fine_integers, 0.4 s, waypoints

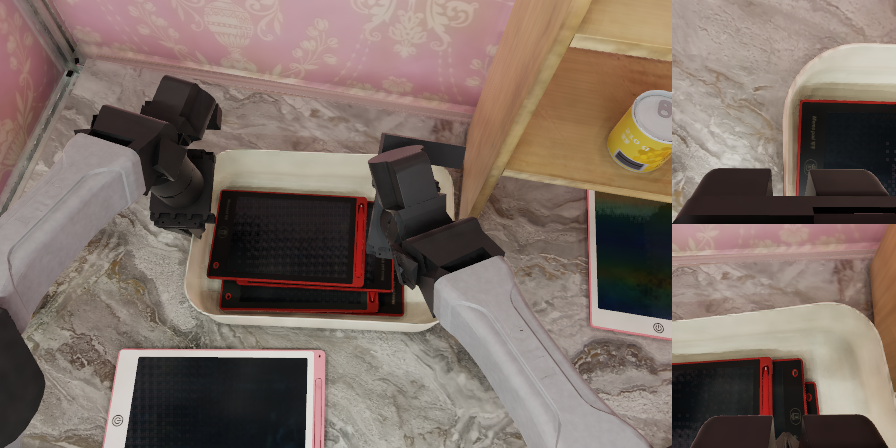R 477 -16 89, 61 18 -77, 11 -98 -14, 0. L 439 243 66, 23 4 -97, 16 -99 0, 2. Camera 165 -6 775, 42 8 -91, 19 -98 1
47730,-1617,8875,-28028,-879,-9806,0,43901,24255,6616,-30914,-2446,-3726,219

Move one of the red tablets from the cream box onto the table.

48063,-892,3954,-28863,-1960,-10020,0,43840,24143,6540,-30919,-2493,-3756,0
